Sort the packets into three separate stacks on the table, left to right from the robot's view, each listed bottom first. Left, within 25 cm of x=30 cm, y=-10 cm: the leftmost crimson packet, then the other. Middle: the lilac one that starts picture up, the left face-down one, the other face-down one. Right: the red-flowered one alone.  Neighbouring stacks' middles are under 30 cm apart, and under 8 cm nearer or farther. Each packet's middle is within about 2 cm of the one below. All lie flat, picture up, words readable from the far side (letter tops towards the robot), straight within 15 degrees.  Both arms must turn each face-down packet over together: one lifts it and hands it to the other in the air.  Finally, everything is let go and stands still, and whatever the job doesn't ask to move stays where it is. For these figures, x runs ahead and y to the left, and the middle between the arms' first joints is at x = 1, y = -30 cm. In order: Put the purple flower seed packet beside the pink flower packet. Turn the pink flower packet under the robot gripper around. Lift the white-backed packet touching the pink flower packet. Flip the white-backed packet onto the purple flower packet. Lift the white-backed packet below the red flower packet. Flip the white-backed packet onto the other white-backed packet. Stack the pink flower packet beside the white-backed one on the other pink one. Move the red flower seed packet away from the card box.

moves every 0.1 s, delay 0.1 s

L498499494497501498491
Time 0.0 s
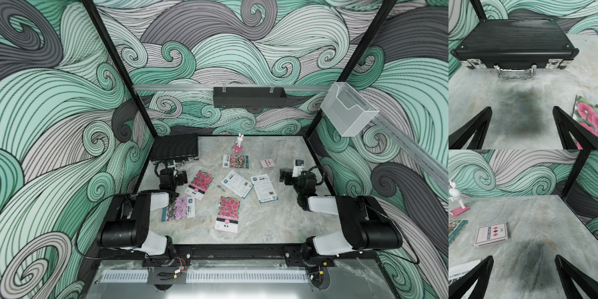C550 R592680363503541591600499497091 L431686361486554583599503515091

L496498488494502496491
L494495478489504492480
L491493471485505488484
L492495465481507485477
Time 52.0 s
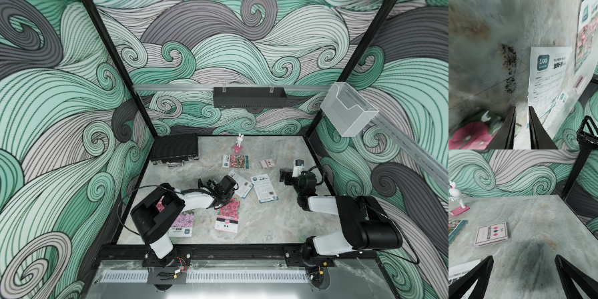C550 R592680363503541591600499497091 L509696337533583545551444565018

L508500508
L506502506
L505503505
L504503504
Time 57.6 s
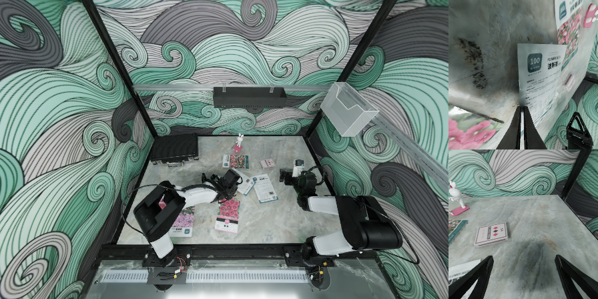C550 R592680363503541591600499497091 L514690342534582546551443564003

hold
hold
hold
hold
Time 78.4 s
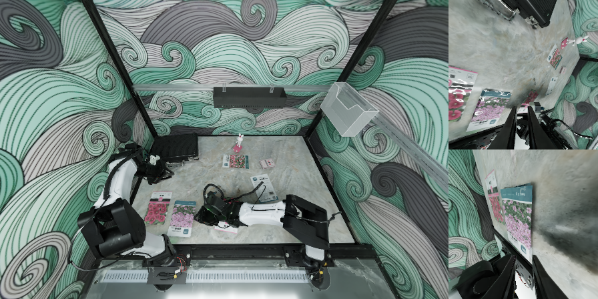C550 R466687297424565502565576497022 L437656340550582530571442541015

R504489501
R501489501
R499492500
R499497500
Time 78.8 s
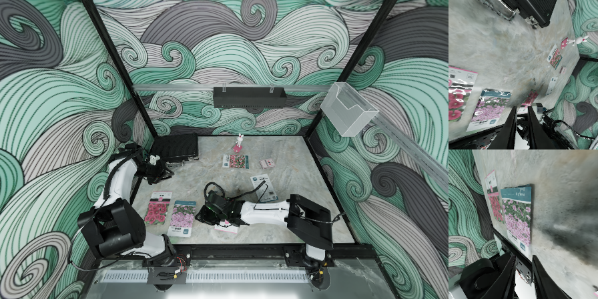C550 R468685298425566501566575498022 L437656340550582530571442541015

hold
R498499501
R498498501
R498499501
R498498501
R498499501
R498498501
R498499501
R498499501
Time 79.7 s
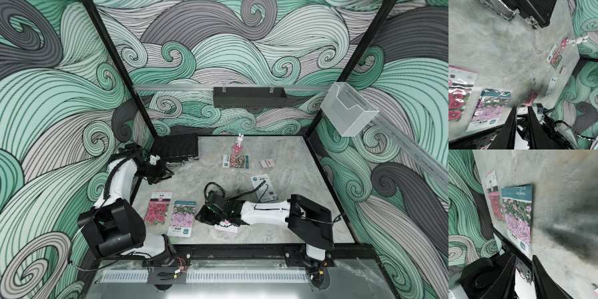C550 R468684297425566501566575499022 L437656340550582530571442541015

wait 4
R504499502504499501500
R508497504507497502500
R517493508513494503500
R525490510518491503500
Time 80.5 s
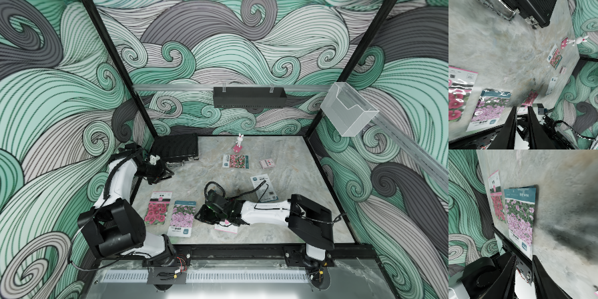C550 R468684298424565502565576502022 L437656340550582530571442541015

R530487512523489503500
R529485512526487504500
R530486511528486503506
R530488511528486503506
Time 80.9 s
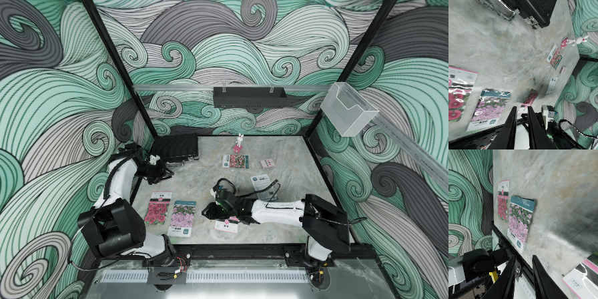C550 R477679302422562507562576522023 L437656340550582530571442541015

R530489511528486502505
R530489511529486502500
R529490511529487501500
R529490509529486501500
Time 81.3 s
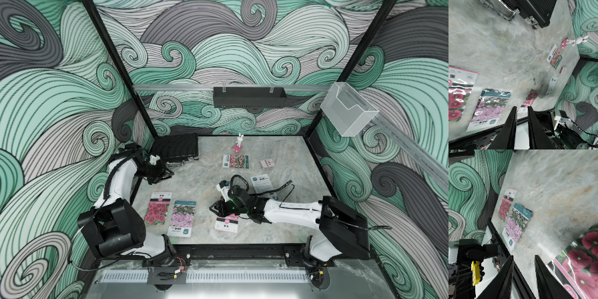C550 R486675308419557515557567548029 L437656340550582530571442541015

R529490509529486501500
R529491508529486500500
R529491508529487500500
R528492507529487500500
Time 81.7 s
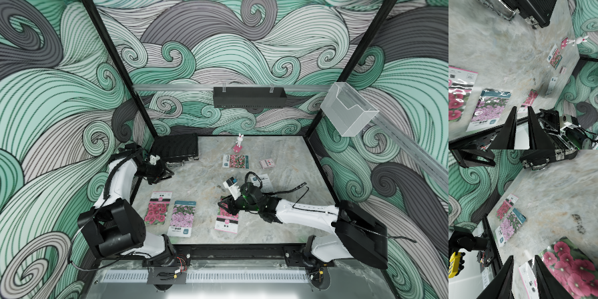C550 R496671312417552522550552569029 L437656340550582530571442541015

R529493507529487499506
R528493506528487498506
R528493506529487498500
R528494505529487498500
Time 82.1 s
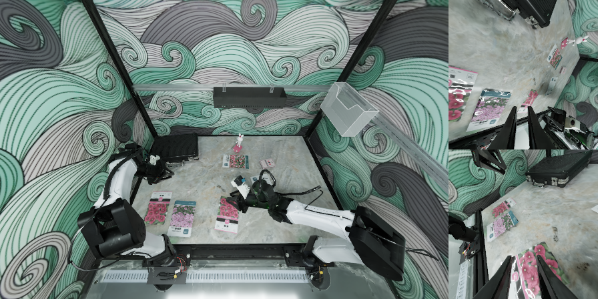C550 R505668317416546528544530585034 L437656340550582530571442541015

R528496504529487497500 L512501500500501500500
R527497504528488497500 L523502501500502500500
R523497502526488497500 L537504500499503500500
R521498500523489497500 L542506500499503500500
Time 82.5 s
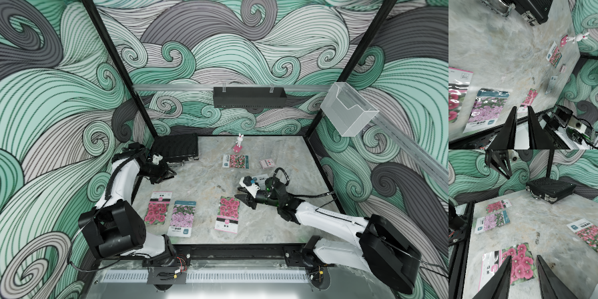C550 R515665322415540533538504592034 L442656340551582528572442539015

R518499499521490497500 L540507501499501501500
R517500498519491497500 L539508503499500501500
R517501498519491497500 L539508504500500501500
R517502498518492497500 L540509505
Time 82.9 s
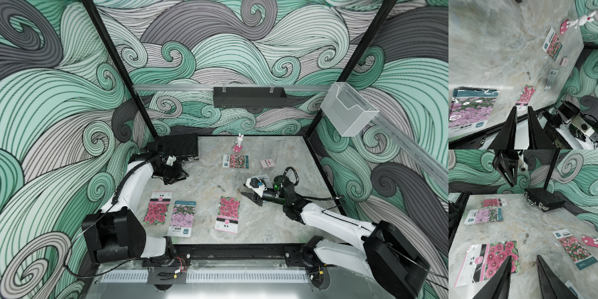C550 R521663325414535537533483593034 L457658339552582524574443534015

R512503496513493498500 L526507505500498501500
R511503495513493498500 L526507506501498501500
R513503496514493498500 L529508507501499501500
R517503498516493498500 L537512506501500501500
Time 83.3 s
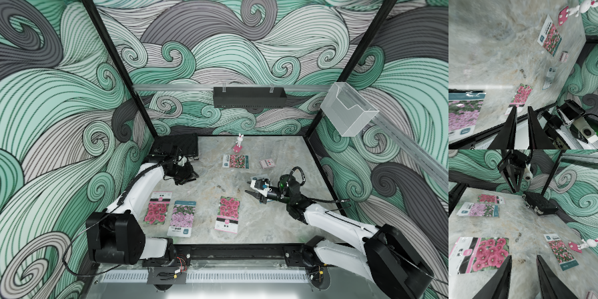C550 R526662328413531539529468590034 L468659339553582522576443532015

R512503496512494498500 L529510505
R510503495513493498505 L528512507500498500500
R511502495514493498505 L530515508500498500500
R516504498515494497500 L537519508499499501500
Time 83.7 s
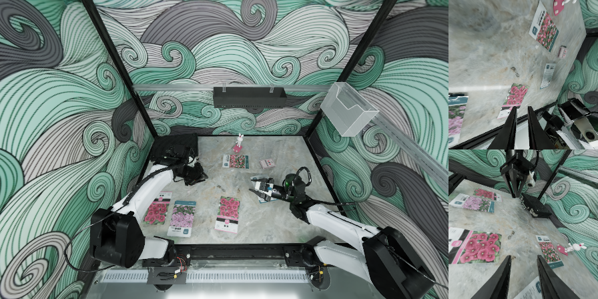C550 R531661330413527541525454585038 L479661339554582522576442529015

R512505496511495498500 L530517506
R510504495512494497500 L528517508499499501500
R511505495513494497500 L530517509500499501500
R515505498515494497500 L537520508500500501500
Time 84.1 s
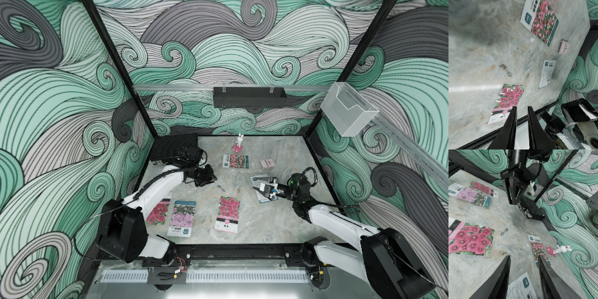C550 R536659332413523543523442578039 L490664339554582519578443527015

R511507496510495498500 L531516507
R510508495510494497500 L530514509501500500500
R511509495511494497500 L532514511
R515510498513495496500 L539516512502500500500
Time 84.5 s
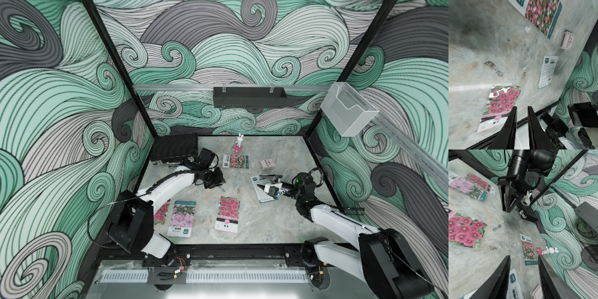C550 R541657335412518545520430568039 L500670338554583515579444525015

R510511496509496497500 L533511511
R509510495510495497500 L533510513503500499500
R510509495511495497500 L534511514504500498500
R515510498513496496500 L541515514503501499500
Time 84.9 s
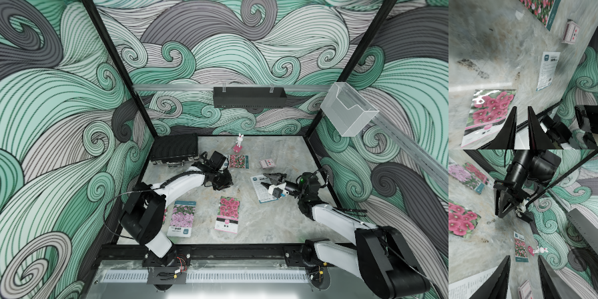C550 R546657337413515546517420558039 L510674337554583513580445523015

R510510496509496497500 L534513510
R509509496510496497500 L534513510503500499500
R510509496510495497500 L535513511503500498500
R514510498512496497500 L541518513503500498500
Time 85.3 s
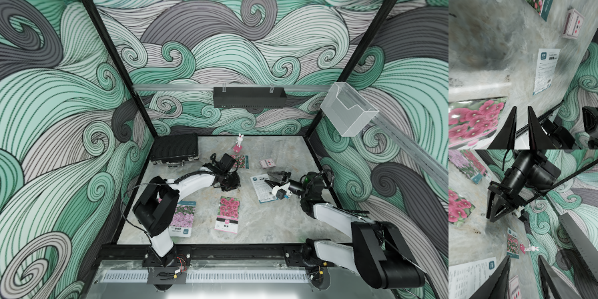C550 R550656339413511548514412546039 L521679338554583512581444520015

R509510496508496498500 L534515510
R510509496511496497500 L533516509502500499500
R511508496512496497500 L532514510503500499500
R514509498513497497500 L535515512503501499500
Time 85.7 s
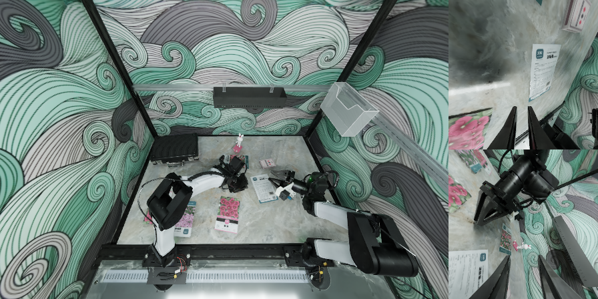C550 R555656341413507549511406533039 L531684338555583510581444518015

R507509496508497498500 L526513508
R508507496510497497500 L515509507
R509506497511498497500 L506504507
R512508499511498497500 L505503508502498499500
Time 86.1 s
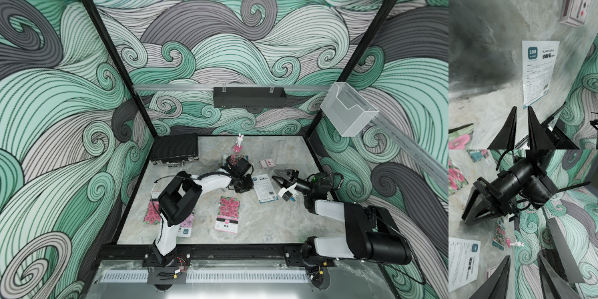C550 R560656343413504550507402520039 L537687338556583510581444516015

R509508498509498498500 L505503508
R506506497508498498500 L504503507
R505504497507498498500 L504503506
R505505498506498498500 L502503504
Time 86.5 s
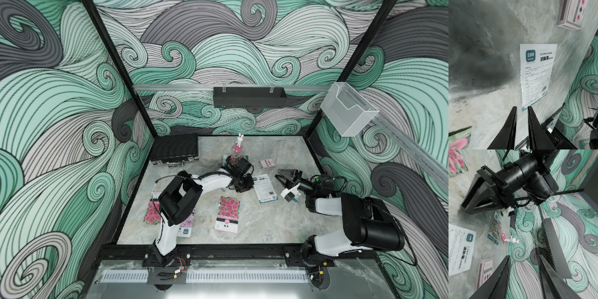C550 R564657344414500551504400508039 L538687340556582511580443516015

R506506499505499498500 L501502502
R506506500505499499500
R505505500504499499500
R502505499
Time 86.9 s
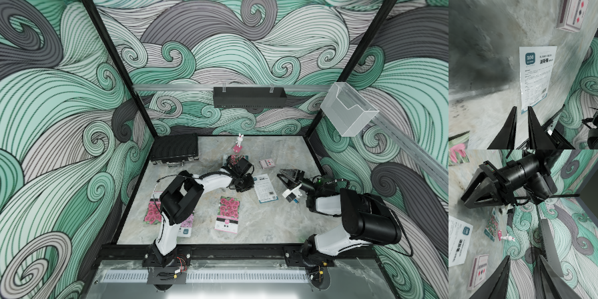C550 R567657345414498551502400500039 L539688341556582512580442516015

R500504497
R499505497
R499507498497499501500
R499507498496499501500
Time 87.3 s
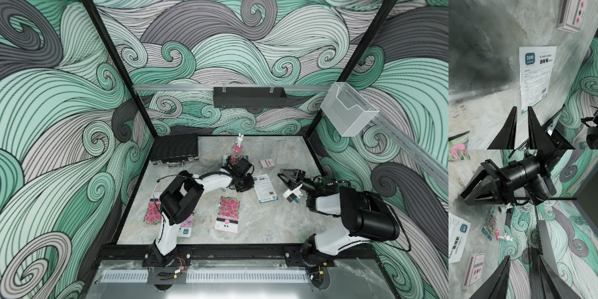C550 R567656345413497550501400496039 L539688341556582512580442516015

R499508498495499501500
R499507498495499501500
R499507499495500501500
R499506499496500501500
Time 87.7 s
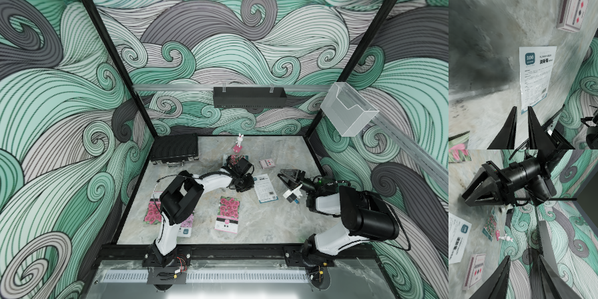C550 R567656345413498549501400497039 L539688341556582512580442516015

R499505499
R499503499
R499502499
R499502499
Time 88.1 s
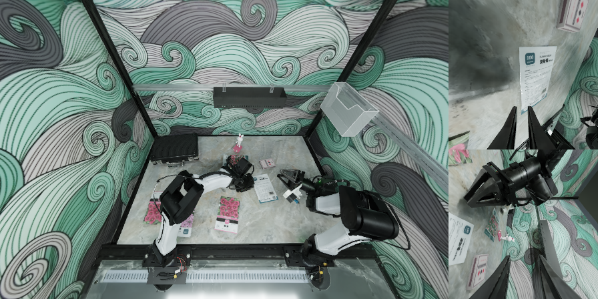C550 R567657345413498549501400499039 L539688341556582512580442516015

R499501499
hold
hold
hold
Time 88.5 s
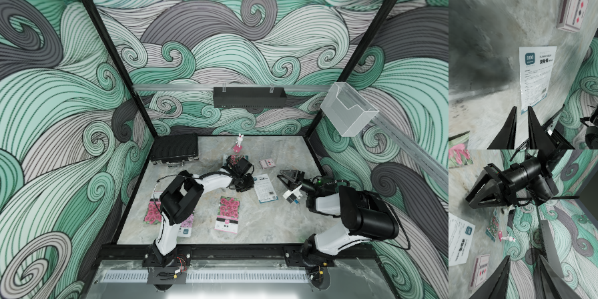C550 R567658345413499549502400500039 L539688341556582512580442516015

hold
L504507500
L508513500
L508512500
L510513501500499500500
L510509503
L511508505
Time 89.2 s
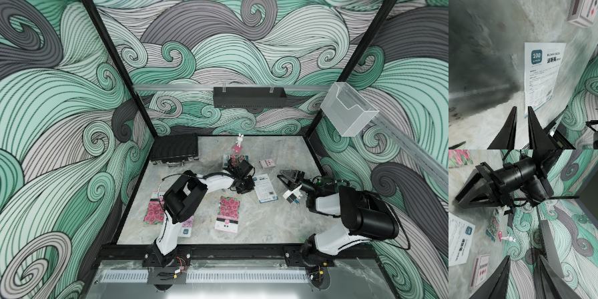C550 R567658345413499549502400500039 L540692339555583510581444516015

L510505506
L509504506
L510502506502498498500
L510501507502498498500
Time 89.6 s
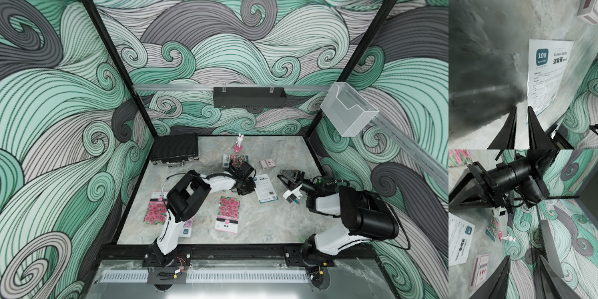C550 R567658345413499550502400500039 L541696339555583510581444517015

L509501506
L508501506
L507502505
L507503505
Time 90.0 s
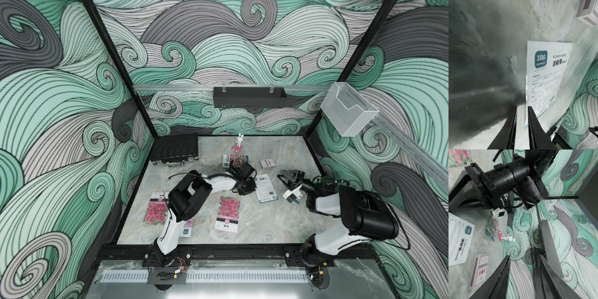C550 R567658345413498550502400500039 L542696340556582511581443518015

L506504504
L505503503
L504503502
L503504502
